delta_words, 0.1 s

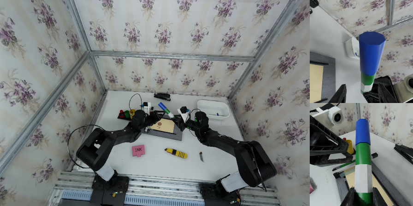R 133 708 480, -75 27 60, 64 7 77, 24. L 55 689 498, 80 14 58, 32 -92 -22, 46. Camera 889, 1 76 65, 100 -1 0

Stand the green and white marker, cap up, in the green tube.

R right 6 down 10 away 5 cw 2 close 10 L close 1
